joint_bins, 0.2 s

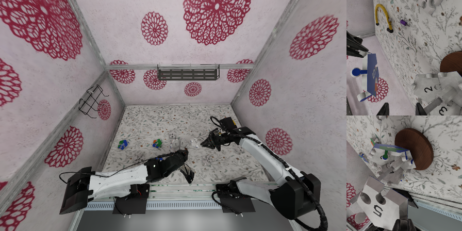R joints 14 74 58 -56 -45 55, 222 -125 182, 5 73 -68, -52 -56 -64, 8. L joints -72 68 39 -4 -22 86, 171 -13 172, 61 -61 -51, -22 49 -84, 29. Camera -56 59 799, 64 0 -77, 0 -100 0

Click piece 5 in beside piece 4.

128 128 128 128 128 128 0 126 127 122 135 126 128 80
